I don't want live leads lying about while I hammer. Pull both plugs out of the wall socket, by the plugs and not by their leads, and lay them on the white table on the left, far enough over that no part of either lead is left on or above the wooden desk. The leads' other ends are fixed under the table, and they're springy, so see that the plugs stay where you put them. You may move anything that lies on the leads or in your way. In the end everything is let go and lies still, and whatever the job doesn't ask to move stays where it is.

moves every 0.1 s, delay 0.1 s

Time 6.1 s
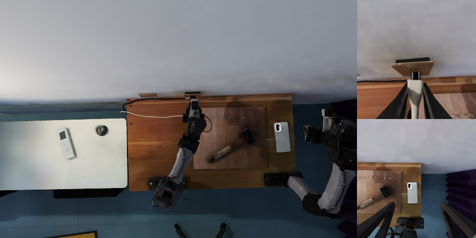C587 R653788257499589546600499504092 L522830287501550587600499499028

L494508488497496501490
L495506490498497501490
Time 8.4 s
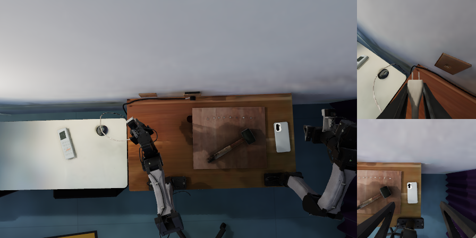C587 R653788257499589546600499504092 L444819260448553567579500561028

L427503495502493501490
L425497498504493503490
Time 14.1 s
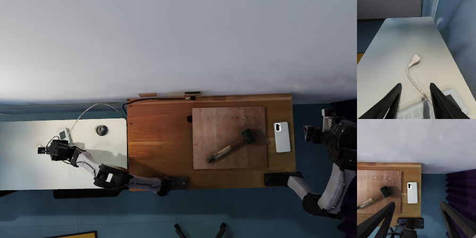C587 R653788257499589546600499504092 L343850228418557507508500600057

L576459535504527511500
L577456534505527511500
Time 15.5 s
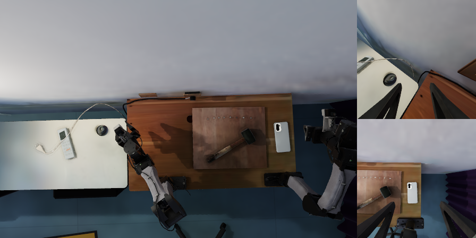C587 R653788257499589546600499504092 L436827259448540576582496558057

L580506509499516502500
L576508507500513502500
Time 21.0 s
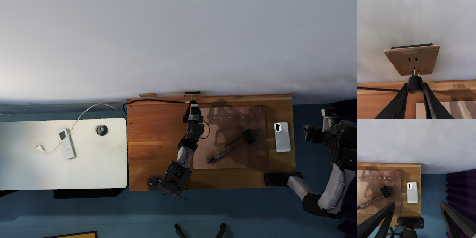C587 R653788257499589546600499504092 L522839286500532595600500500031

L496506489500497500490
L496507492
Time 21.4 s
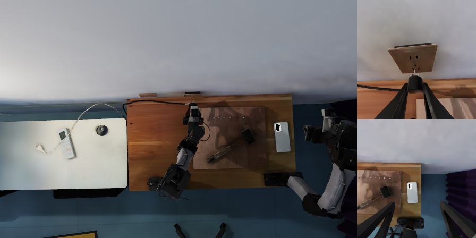C587 R653788257499589546600499504092 L521839285499532595600501501031

L498505494
L498504495
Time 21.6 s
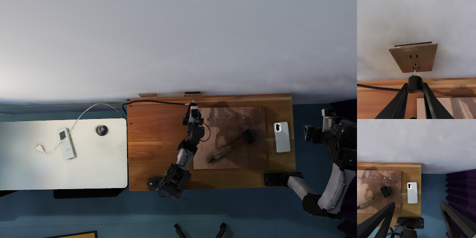C587 R653788257499589546600499504092 L521840284499533594600501501031

L498502498
hold
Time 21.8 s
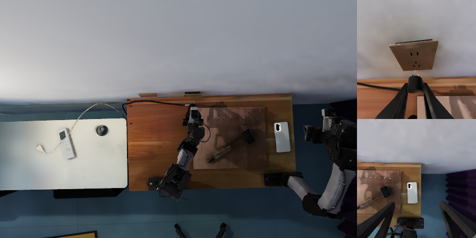C587 R653788257499589546600499504092 L521840284498533595600501502031

hold
hold
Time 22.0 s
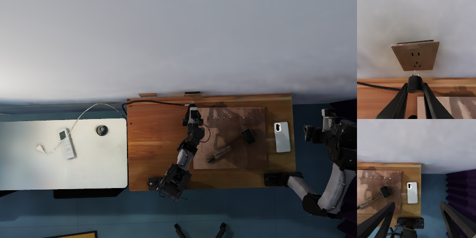C587 R653788257499589546600499504092 L521839284498532595600500503031

L500503499
L501503499
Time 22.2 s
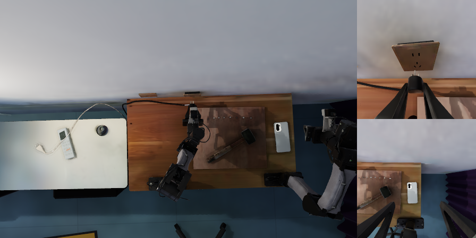C587 R653788257499589546600499504092 L521839284497532595600499503031

L501502500
hold
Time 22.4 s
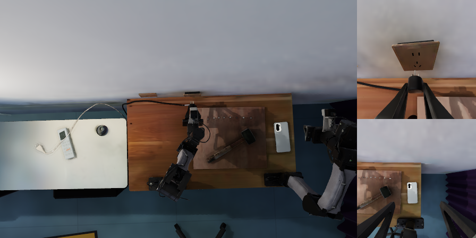C587 R653788257499589546600499504092 L521839284498532595600499503031

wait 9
L494492495498498500490
L488482489496497500490
L474466481495493499490
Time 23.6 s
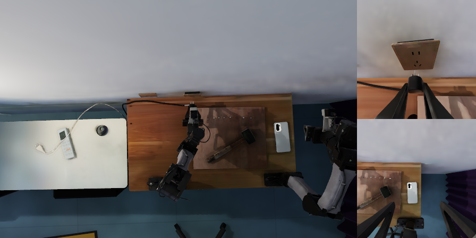C587 R653788257499589546600499504092 L520840283497533594600500503031

L462453476494489498490
L442462475492483495490
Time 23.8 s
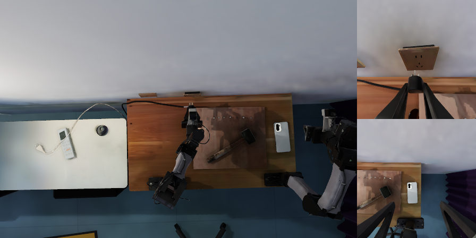C587 R653788257499589546600499504092 L518833280497534594600498504031

L424477477489478493490
L412491479487475490490
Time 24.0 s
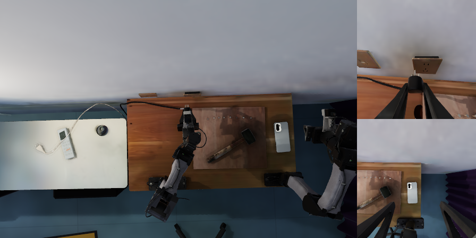C587 R653788257499589546600499504092 L507823276488535593599493516031

L413496478487476487490
L418495479489478484490
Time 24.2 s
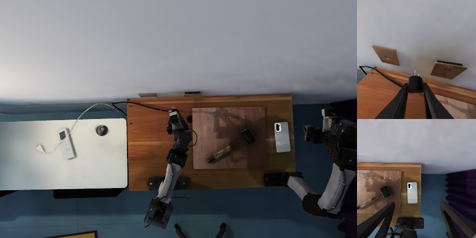C587 R653788257499589546600499504092 L490822274474541588594490532031

L423492479491479483490
L426493478493480481490
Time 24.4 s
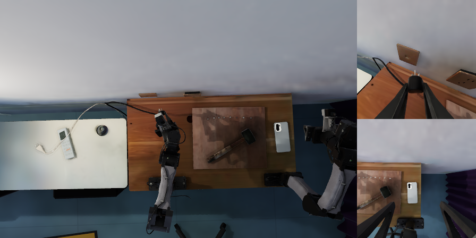C587 R653788257499589546600499504092 L476821271465546581587485546031

L428494476494480481490
L430497471496478479490
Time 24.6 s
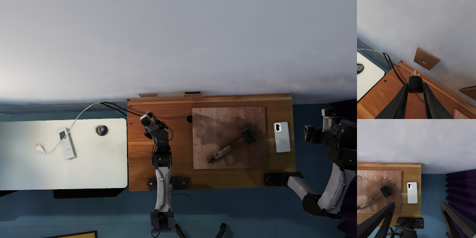C587 R653788257499589546600499504092 L465820268459550576581481556031

L433499469498477479490
L436506466499475477490
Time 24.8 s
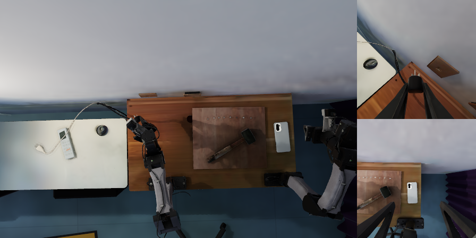C587 R653788257499589546600499504092 L452818264453554569569475567031

L437513463499474476490
L441517461501473476490
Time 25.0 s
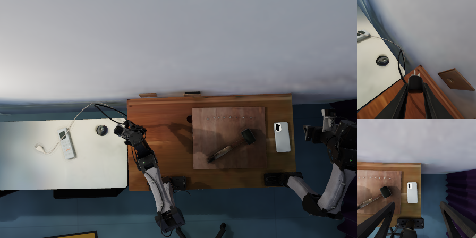C587 R653788257499589546600499504092 L439819258448560561555469578031

L445517460503472477490
L450518459505471477490
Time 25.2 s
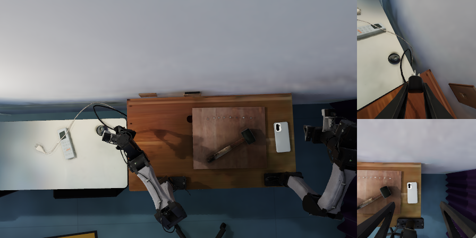C587 R653788257499589546600499504092 L428822251445566551537464586031

L453519458506470478490
L454520457507469478490
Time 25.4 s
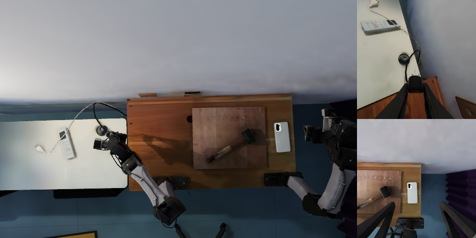C587 R653788257499589546600499504092 L419825244443571543518460590031

L455522457507468479490
L455522456507468479490
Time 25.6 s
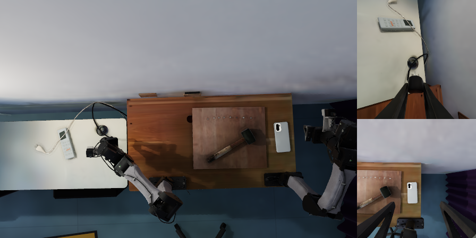C587 R653788257499589546600499504092 L410829237444575534498458591031

L455522456508467479490
L454523455508467480490
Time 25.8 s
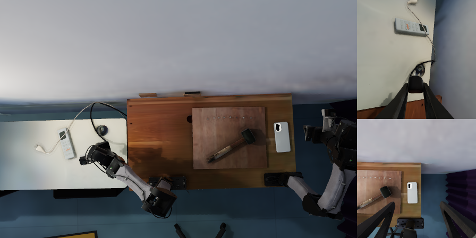C587 R653788257499589546600499504092 L402833229445580526478457587031

L453525454508467480490
L456529459507470480490
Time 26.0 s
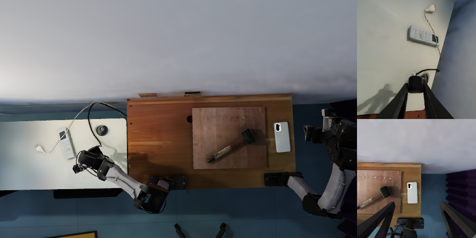C587 R653788257499589546600499504092 L390837220449584517455457578031

L460532464507472481490
L465535472507476483490
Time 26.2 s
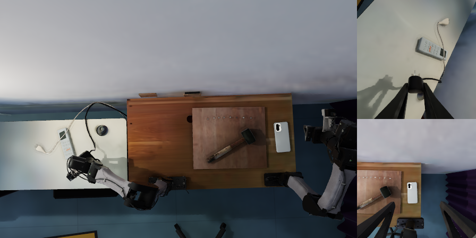C587 R653788257499589546600499504092 L383841215452587512443459571031

L468538477507479484490
L477538484506484486490
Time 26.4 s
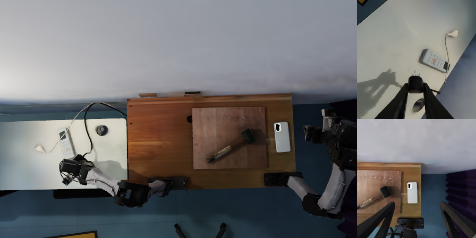C587 R653788257499589546600499504092 L373847209457590508430461560031

L485537488505488487490
L497533493503493488490
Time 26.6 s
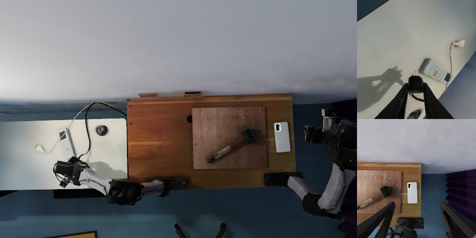C587 R653788257499589546600499504092 L368852207460591507425463554031

L502530497502496489490
L508523498501498490490
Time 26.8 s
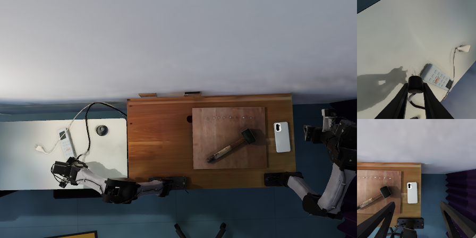C587 R653788257499589546600499504092 L366855207461592507423464552031

L511518498501499491490
L512514497501500492490
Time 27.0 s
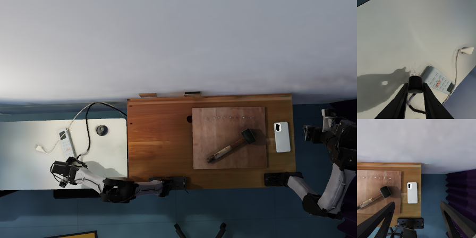C587 R653788257499589546600499504092 L365856207462592506422464551031

L513513498501500492490
L513513498501501492490
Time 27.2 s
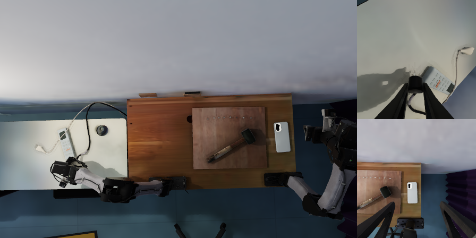C587 R653788257499589546600499504092 L365856207462592506422464551031

L513513498501501492490
L512512498501501492490
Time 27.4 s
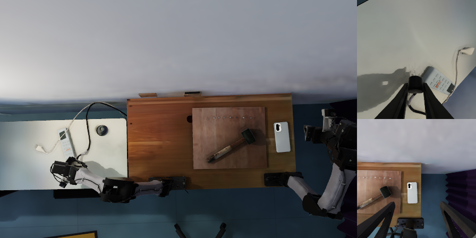C587 R653788257499589546600499504092 L366857207462592507421464550031

L511510499500501493490
L509507500500501495490
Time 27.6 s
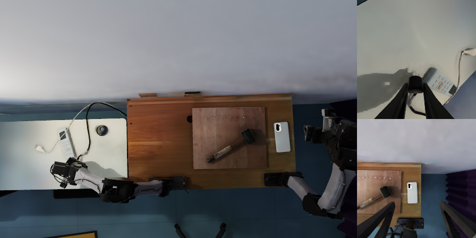C587 R653788257499589546600499504092 L366858206464593507420466550031

L508505500500501496490
L507503500
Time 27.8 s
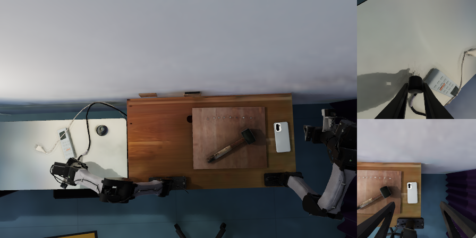C587 R653788257499589546600499504092 L367859206466594507420467550031

L505503500
L503502500
